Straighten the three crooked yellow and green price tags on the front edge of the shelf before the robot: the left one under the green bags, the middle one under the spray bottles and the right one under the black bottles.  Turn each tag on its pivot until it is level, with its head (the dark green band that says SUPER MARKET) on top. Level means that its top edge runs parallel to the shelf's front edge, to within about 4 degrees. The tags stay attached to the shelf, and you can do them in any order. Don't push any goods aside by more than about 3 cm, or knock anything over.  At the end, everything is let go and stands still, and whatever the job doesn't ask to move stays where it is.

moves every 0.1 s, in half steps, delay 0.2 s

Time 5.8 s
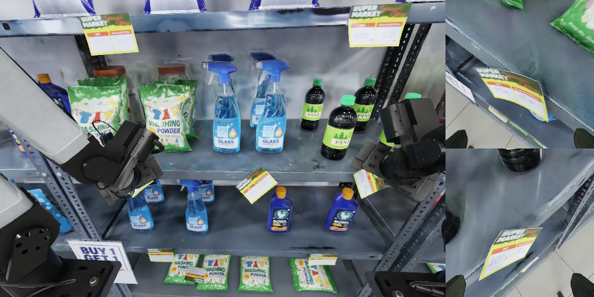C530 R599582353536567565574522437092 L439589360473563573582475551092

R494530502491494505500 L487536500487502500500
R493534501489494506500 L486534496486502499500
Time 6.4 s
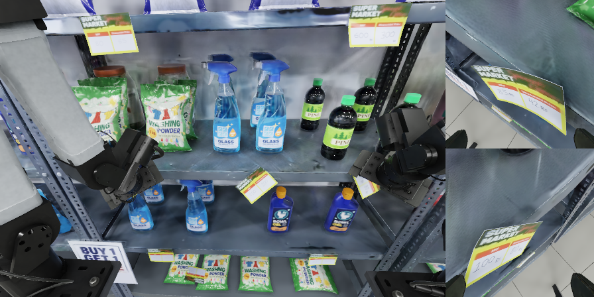C530 R599590353534572561575518436092 L437596362473566570582478552092

R493550498491498508500 L491548495489502499500
R497550497491498508500 L485550491489502499500
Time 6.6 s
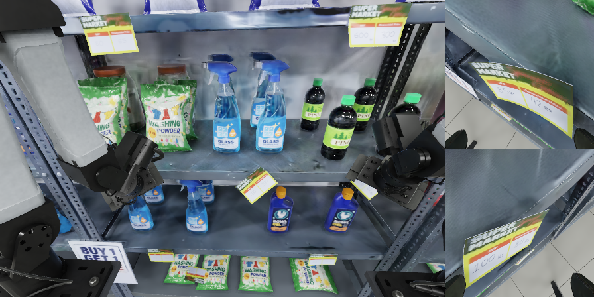C530 R599594353533574559575518436092 L437599363474567569582478553092

R499548496491498508500 L485544491489502499500
R502544496492498506500 L483542488489502499500
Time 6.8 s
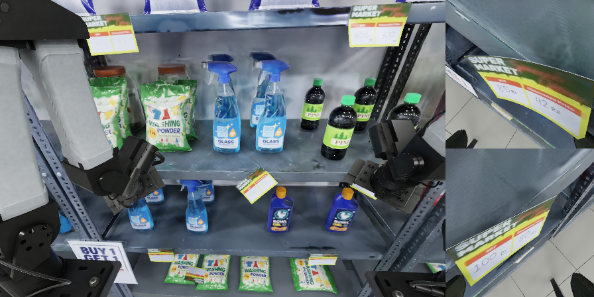C530 R598597354532575558575517436092 L437602363474568569582478553092

R502536496494498505500 L484536487489502499500
R501524494494496505500 L486526486490502500500
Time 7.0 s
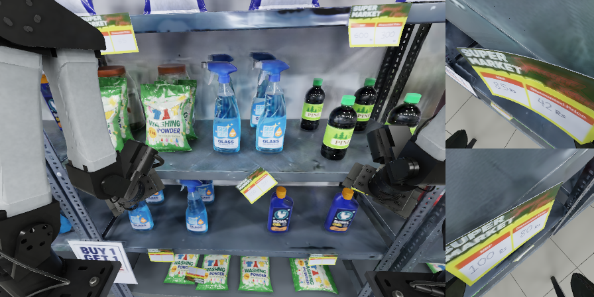C530 R598601354531576557574517436092 L436605363475569568582477553092

R502518496494496502500 L485522484491502502500
R503518497496496501500 L485522484491502502500
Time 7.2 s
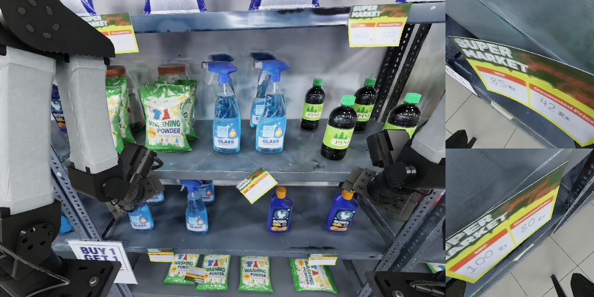C530 R599604354531577556574518435092 L436607364475569568582477553092

R503522497 L483526483490502500500
R503522497496496501500 L483526483490502500500
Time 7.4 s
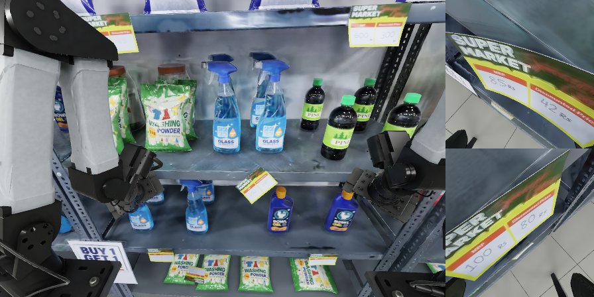C530 R599605353530578555574518435092 L436608364475569568582477553092

R503520495494496502500 L482526481490500500500
R502516496495496504500 L483522483491500502500
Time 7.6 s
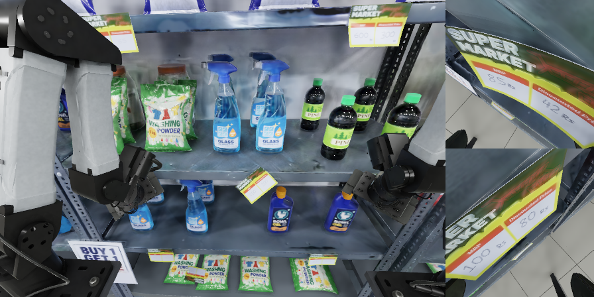C530 R600606353530578555574517435092 L435609364476570568582477552092

R500510500 L485516481491500502500
R498506501 L486512483491500502500
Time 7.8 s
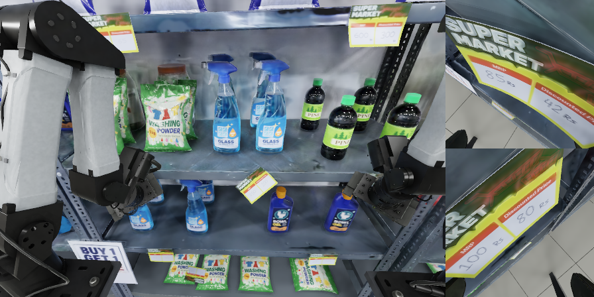C530 R600608353530578554574517435092 L435610364476570567582477552092

R497504503 L486510483491500502500
R497502503 L486510483493500501500
